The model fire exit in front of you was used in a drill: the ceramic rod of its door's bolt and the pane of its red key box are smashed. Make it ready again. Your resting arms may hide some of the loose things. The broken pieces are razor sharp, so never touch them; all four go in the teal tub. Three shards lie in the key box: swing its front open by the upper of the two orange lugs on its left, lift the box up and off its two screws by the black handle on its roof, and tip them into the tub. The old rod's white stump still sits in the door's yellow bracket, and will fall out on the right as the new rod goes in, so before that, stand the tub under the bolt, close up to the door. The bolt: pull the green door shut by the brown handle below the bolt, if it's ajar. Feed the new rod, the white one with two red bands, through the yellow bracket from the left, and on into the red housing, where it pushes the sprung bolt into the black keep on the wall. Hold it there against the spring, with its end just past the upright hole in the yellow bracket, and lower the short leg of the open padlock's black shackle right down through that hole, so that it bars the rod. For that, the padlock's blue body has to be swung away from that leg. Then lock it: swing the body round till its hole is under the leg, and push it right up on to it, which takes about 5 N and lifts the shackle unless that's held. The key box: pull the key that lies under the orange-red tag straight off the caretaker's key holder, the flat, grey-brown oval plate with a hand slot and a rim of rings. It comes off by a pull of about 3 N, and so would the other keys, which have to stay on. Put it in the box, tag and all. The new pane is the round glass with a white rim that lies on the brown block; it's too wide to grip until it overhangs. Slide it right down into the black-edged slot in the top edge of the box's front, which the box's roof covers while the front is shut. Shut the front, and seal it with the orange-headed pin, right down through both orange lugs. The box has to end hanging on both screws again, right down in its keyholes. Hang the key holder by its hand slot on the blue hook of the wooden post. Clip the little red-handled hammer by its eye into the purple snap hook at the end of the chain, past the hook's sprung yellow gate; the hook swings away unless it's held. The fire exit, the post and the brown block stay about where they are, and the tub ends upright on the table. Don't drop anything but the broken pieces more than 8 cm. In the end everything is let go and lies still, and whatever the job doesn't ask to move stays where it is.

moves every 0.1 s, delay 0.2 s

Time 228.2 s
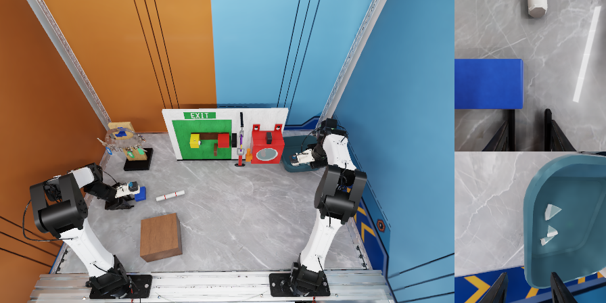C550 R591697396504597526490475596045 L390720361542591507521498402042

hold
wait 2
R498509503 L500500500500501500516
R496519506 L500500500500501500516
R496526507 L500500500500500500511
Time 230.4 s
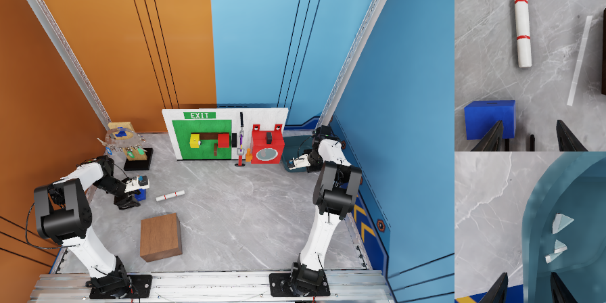C550 R591709399504597525490475596045 L405711361543590506523496403057

L523492514507498496500
L520492513507498496500
L517491512507499497500
L516491511507499497500
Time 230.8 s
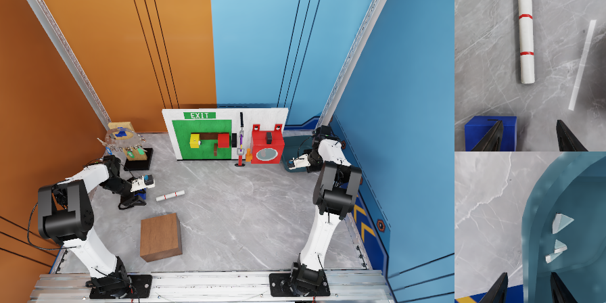C550 R591709399504597525490475596045 L409712363544590508525497403057

L516491511507499497500
L515491511507499497500
L514490511506500497500
L512489510506500497500
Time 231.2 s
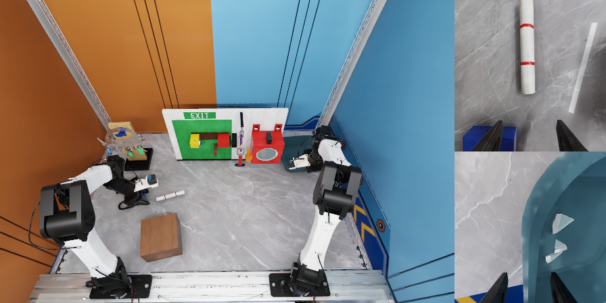C550 R591709399504597525490475596045 L412713363544589509526497403057

L509489510506500497500
L508489509506500497500
L507489509506500497500
L507489508506501497500
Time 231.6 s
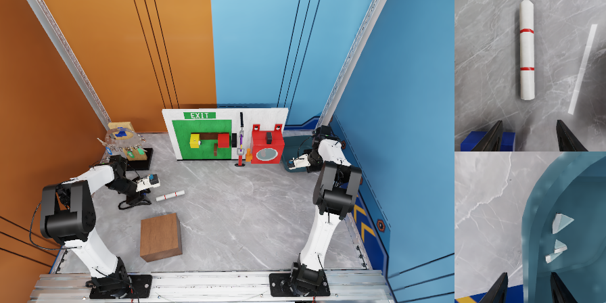C550 R591709399504597525490475596045 L413713363544589509526497404057

L507489508506501497500
L506490507505501498500
L505493505504501499500
L503497503
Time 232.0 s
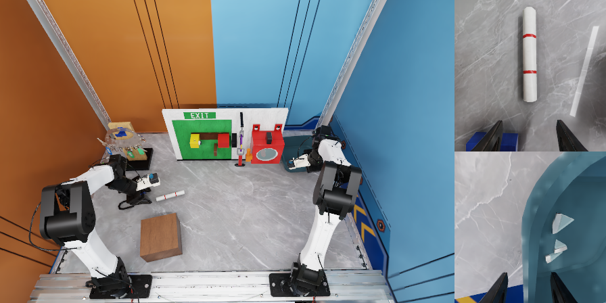C550 R591709399504597525490475596045 L414711365546588512526499403057

L501499502
hold
hold
hold
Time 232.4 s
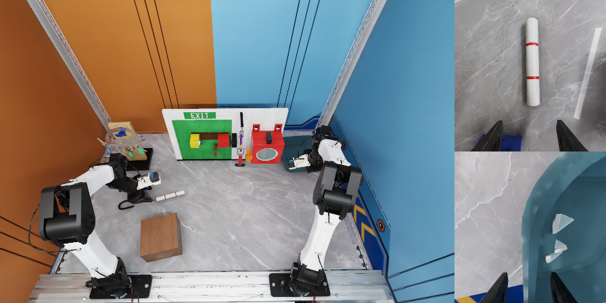C550 R591709399504597525490475596045 L415710366546588514525501403057

R500500500501500500494 L499501500500500500494
R500500500501500500494 L499501500500500500494
R500500500501500500488 L499501500500500500488
R500500500501500500488 L499501499500500500488
R500500500501500500488 L499501499500500500489
